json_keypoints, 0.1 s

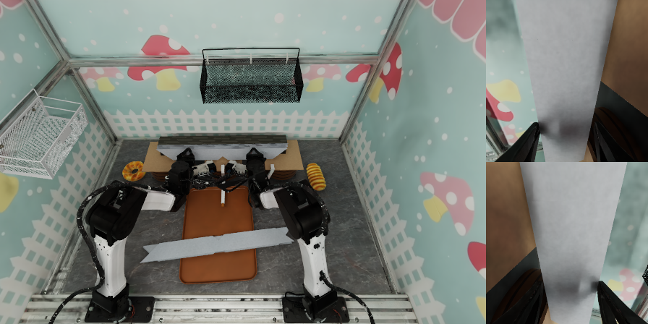R 539 -122 120, 98 2 -18, 18 1 98, 59. L 534 145 120, 98 3 -18, -18 0 -98, 59. Camera -119 -75 894, 63 0 -78, 0 -100 0
{"right": {"points": [421.4, -124.6, 141.9, 532.1, -122.1, 81.0, 546.5, -121.5, 158.6]}, "left": {"points": [415.9, 141.7, 141.7, 526.7, 144.7, 81.0, 541.0, 145.0, 158.7]}}

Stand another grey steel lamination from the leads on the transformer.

{"right": {"points": [425.6, -124.3, 141.5, 537.7, -123.1, 85.0, 550.1, -122.0, 158.3]}, "left": {"points": [421.0, 140.7, 142.6, 533.3, 143.6, 86.3, 545.4, 144.0, 159.6]}}
